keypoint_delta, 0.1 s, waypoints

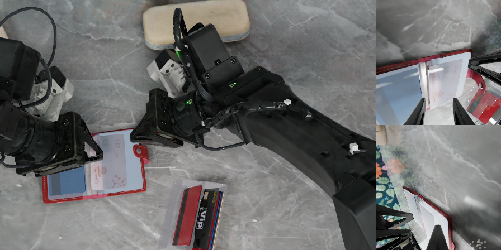R -76 731 252, -76 64 -9, 64 77 0, 0. L -150 711 211, 46 89 4, 88 -46 11, 36. Camera 752, 0 94 35, 100 0 0

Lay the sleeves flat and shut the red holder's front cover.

R488462501509510496517515499 L499500500502500500503500501
